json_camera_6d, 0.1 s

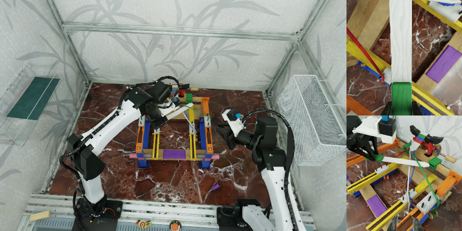R 175 47 785, -68 -31 67, 68 -60 42, 16. L -57 27 886, 19 31 93, 56 75 -36, 20. Camera 967, 0 -57 -82
{"right": {"position": [0.175, 0.047, 0.785], "rotation": [-0.270, -0.740, -0.616, 0.681, -0.599, 0.421], "gripper": 0.016}, "left": {"position": [-0.057, 0.027, 0.886], "rotation": [0.809, -0.588, 0.030, 0.557, 0.748, -0.362], "gripper": 0.020}}

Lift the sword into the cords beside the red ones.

{"right": {"position": [0.175, 0.047, 0.785], "rotation": [-0.270, -0.740, -0.616, 0.681, -0.599, 0.421], "gripper": 0.016}, "left": {"position": [-0.066, 0.018, 0.888], "rotation": [0.818, -0.573, 0.044, 0.555, 0.768, -0.319], "gripper": 0.000}}
